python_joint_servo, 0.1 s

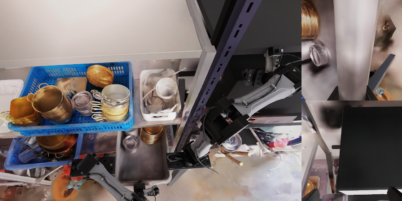R joints -65 90 97 -62 -49 -49, 270 -504 773, 84 -1 -54, -1 -100 1, 92. L joints -130 179 77 -12 -32 -48, -55 20 129, 64 -8 -77, -77 -2 -64, 31. Camera -175 -36 1307, 53 -3 -85, -7 -100 0
right.servo_j([-1.139, 1.568, 1.689, -1.089, -0.855, -0.860])
right.gripper.move(0.092)
left.servo_j([-2.274, 3.124, 1.339, -0.214, -0.559, -0.837])
left.gripper.move(0.031)

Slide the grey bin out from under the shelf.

left.servo_j([-2.347, 3.094, 1.424, -0.311, -0.470, -0.937])
left.gripper.move(0.000)
